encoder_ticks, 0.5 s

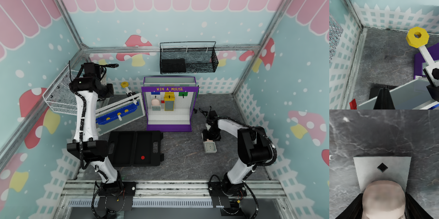R joints 10 99 58 -47 0 10, 293 -258 20, 3 0 -100, -1 -100 0, 56. L joints 7 103 128 -77 0 0, 419 357 343, 61 8 -78, 13 -99 -1, 0. Camera -126 37 881, 62 1 -78, 0 -100 -1
2156,3180,2711,1515,2049,2160,56,2122,3217,3509,1170,2046,2052,0

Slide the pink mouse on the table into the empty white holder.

2158,3178,2707,1489,2046,2155,42,2122,3217,3509,1170,2046,2052,0
